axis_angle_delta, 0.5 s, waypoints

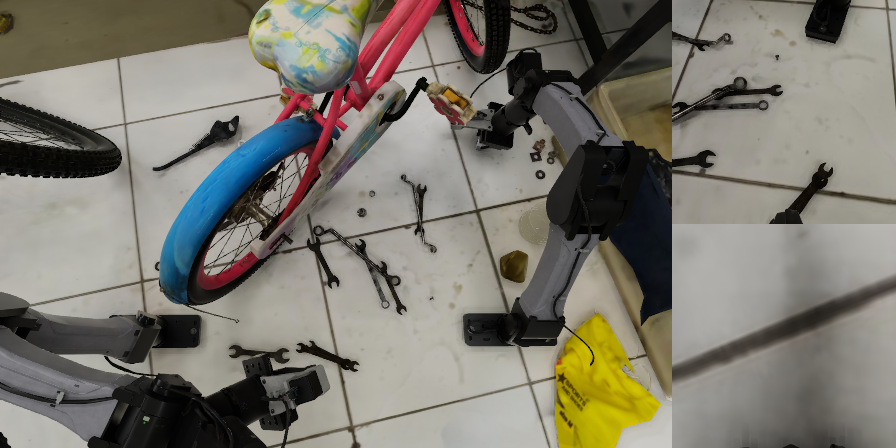R 452 -368 14, 2 14 -99, 98 -18 -1, 35. L -47 38 243, 27 -73 -63, -94 -33 -1, 0. Camera 51 1 874, 21 -1 -98, 0 -100 1

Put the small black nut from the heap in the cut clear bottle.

right position: -0.1 -0.4 1.9; rotation: -0.30 -0.94 -0.13 0.4; gripper: 0.0
left position: 0.0 0.0 0.0
